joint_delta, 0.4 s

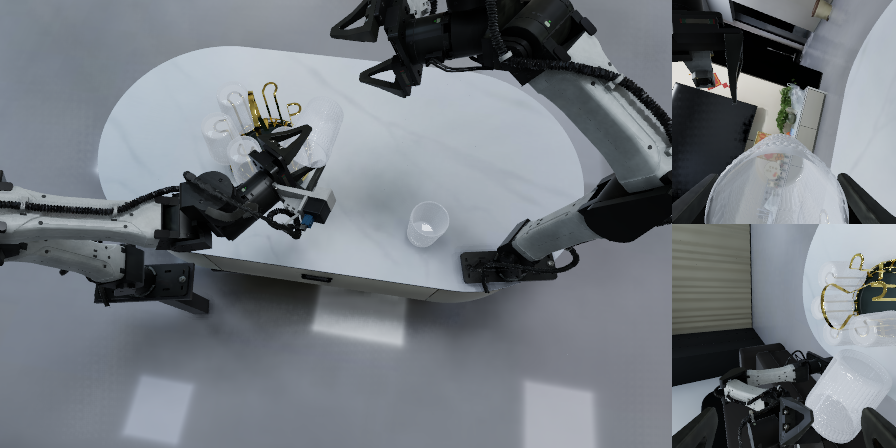R joints 45 83 102 -47 -27 71, 229 -65 406, 23 87 -43, -2 -44 -90, 93. L joints -84 76 45 32 -36 73, 140 6 298, 67 -74 1, -22 -20 -95, 78. Camera -196 -29 854, 35 0 -94, -4 -100 -2

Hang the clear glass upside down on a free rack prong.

R500500500500500500501 L543515480733587604493
